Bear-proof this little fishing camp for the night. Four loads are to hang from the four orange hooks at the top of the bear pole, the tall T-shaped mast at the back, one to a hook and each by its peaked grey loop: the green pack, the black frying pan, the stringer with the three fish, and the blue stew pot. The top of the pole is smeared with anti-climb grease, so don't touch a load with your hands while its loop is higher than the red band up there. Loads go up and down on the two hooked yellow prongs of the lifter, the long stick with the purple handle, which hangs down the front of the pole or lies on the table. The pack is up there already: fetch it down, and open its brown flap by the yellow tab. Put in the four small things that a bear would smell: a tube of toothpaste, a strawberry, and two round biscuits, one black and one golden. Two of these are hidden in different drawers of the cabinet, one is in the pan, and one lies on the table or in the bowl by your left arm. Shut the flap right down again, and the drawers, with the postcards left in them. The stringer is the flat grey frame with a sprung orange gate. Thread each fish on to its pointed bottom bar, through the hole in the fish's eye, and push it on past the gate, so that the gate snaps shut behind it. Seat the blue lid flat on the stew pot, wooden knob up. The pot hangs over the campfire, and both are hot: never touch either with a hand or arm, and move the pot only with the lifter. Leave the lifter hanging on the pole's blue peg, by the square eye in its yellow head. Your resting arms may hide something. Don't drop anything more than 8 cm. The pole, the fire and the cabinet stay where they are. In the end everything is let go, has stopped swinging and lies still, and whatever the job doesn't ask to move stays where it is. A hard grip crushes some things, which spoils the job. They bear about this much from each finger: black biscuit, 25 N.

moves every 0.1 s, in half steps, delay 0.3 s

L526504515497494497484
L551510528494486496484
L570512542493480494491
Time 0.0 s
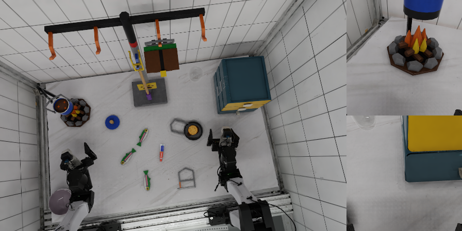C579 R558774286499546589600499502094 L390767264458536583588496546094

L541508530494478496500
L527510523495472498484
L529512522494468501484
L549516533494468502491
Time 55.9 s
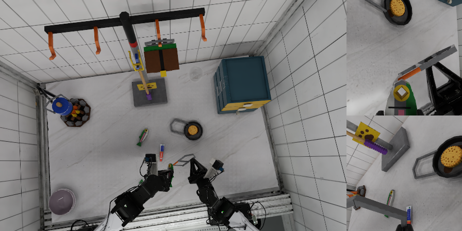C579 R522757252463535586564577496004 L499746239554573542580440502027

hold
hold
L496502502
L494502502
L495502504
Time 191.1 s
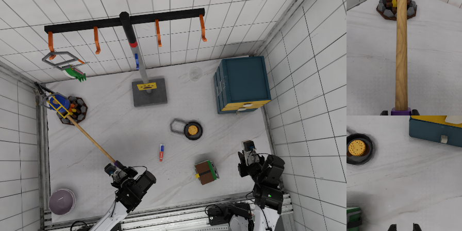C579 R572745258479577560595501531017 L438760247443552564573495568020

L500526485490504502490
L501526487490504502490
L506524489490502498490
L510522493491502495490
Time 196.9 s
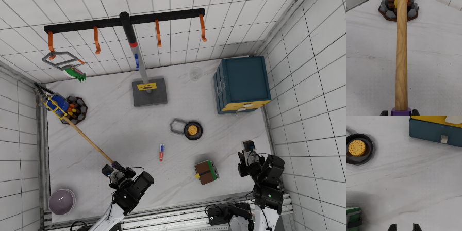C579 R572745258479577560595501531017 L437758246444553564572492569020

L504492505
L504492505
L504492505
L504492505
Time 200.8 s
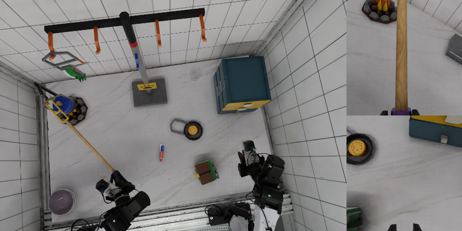C579 R572745258479577560595501531017 L442747237461550577578473556020

L526510474513518516490
L523504473516522517490
L523498473518526516490
L524492470520530517490
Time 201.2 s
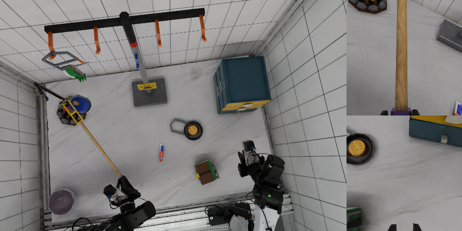C579 R572745258479577560595501531017 L449751232469550581584475547020

L528490468523532518490
L530488470523532518490
L530486470525532518490
L532480473525532518490
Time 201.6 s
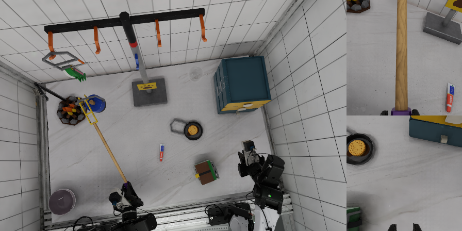C579 R572745258479577560595501531017 L454752226481545588592476532020

L532476473527530517490
L536466478529528516490
L537462480529526516490
L539452483528522514490
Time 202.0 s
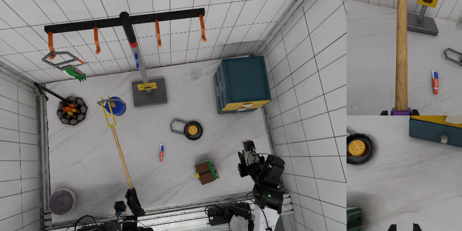C579 R572745258479577560595501531017 L459751220497537593597480511020

L538444488528520514490
L541432495527516512490
L542424502527514512490
L545410509524510511490
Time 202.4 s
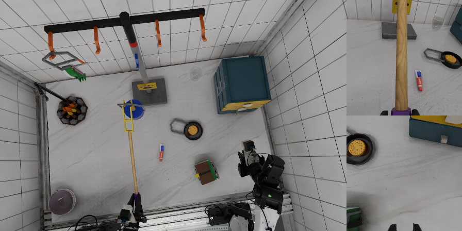C579 R572745258479577560595501531017 L465746216511527596599486493020

L550398515523510508490
L554378525521506504490
L558368534520504502490
L559370542519500503490
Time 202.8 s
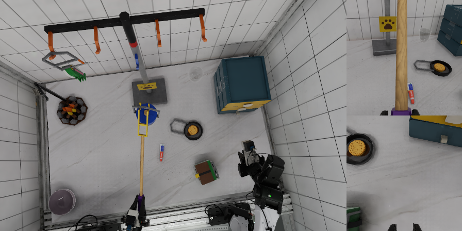C579 R572745258479577560595501531017 L471737217517517597599495484020

L559376546517502504490
L559392551512502503490
L557404552509504501490
L558424554507504497490
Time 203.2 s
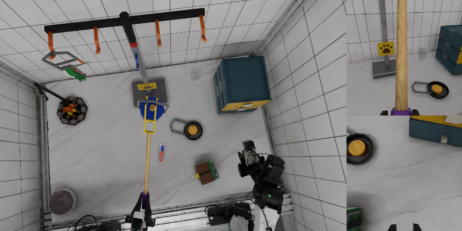C579 R572745258479577560595501531017 L477718222514508599599500486020

L559440555505506496490
L558460554504506494490
L555472548503508492490
L549478538502510490490
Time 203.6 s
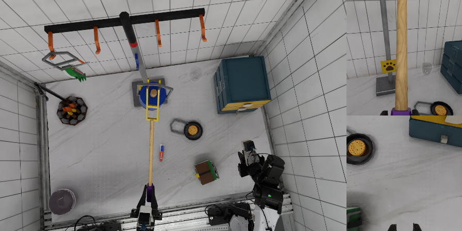C579 R572745258479577560595501531017 L482704231507504600600503492020

L542482526502512490490
L537480521503512488490
L537482521503510488490
L538484523502510490490
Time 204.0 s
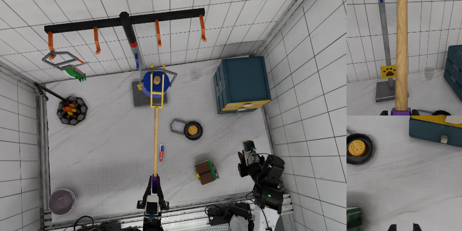C579 R572745258479577560595501531017 L487701238504504600600504496020

L538486523502510490490
L534486518502510490490
L533486516504510489490
L534486518504510489490
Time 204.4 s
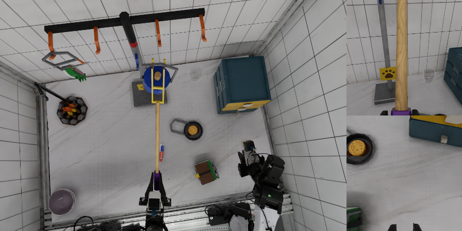C579 R572745258479577560595501531017 L488700241503504600600503497020

L532488519502510490490
L530486515503510488490
L528484510503510488490
L527488508504512489490
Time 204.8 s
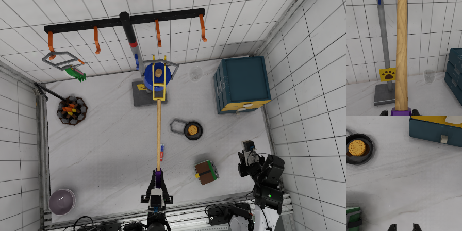C579 R572745258479577560595501531017 L489700243502505600600503498020

L529488507504512489490
L529490507504512489490
L524490505502510490490
L517488504502508490490
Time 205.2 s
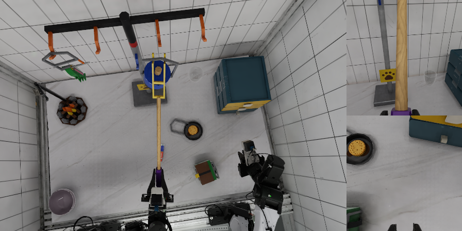C579 R572745258479577560595501531017 L489700244501504600600503499020

L509488501501504493490
L503492501
hold
hold
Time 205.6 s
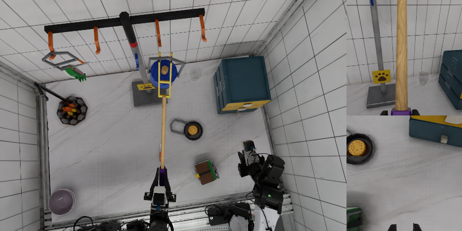C579 R572745258479577560595501531017 L493699244506504600600500494020

L498504501
L498504501
L498504501
hold
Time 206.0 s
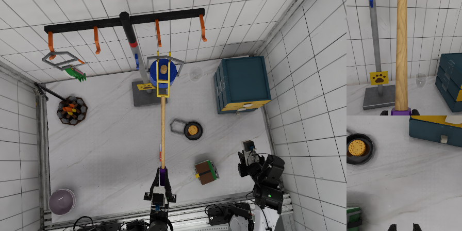C579 R572745258479577560595501531017 L493698244506503600600498494020

hold
L500502504
L499502509501498502490
L504500520501496502490
L507498525501494502490
L509494537500492500490
L510494539502492499490
L506494530502494499490
L507500525500496500490
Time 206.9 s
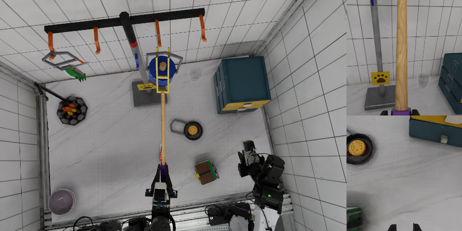C579 R572745258479577560595501531017 L493699248503504600600498497020

L507498521501496502490
L508496523
L505500517501496502490
L506502515
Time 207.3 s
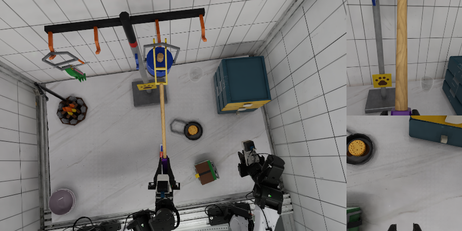C579 R572745258479577560595501531017 L494699253499503600600498501020

L506500513
L504498515501498502490
L503496512
L504498509
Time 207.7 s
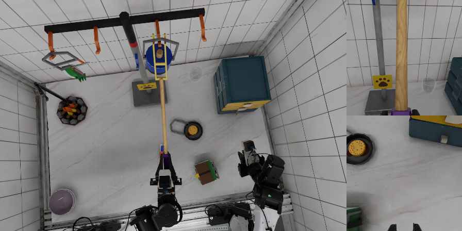C579 R572745258479577560595501531017 L495700256497504600600499503020

L503500507499498503490
L502500506
L502500506
hold
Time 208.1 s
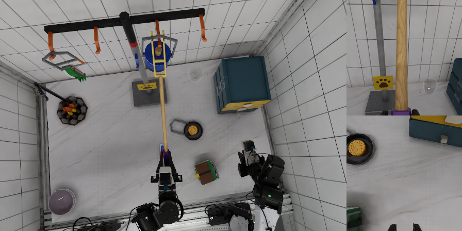C579 R572745258479577560595501531017 L495700258496504600600499504020

L500504500
hold
L502504499
hold
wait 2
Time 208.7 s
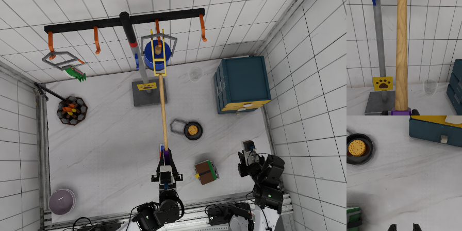C579 R572745258479577560595501531017 L496699259495504600600499505020

hold
hold
hold
hold
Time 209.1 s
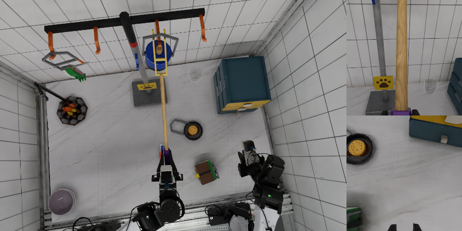C579 R572745258479577560595501531017 L496700259495504600600500505020

L499500498
L498502496
L496506495
L493508494499500503490
L490514491
L486518488498502505490
L484524487498502505490
L481518486497500503490
L478512485499502503490
L478514483497502503490
L476520484498502505490
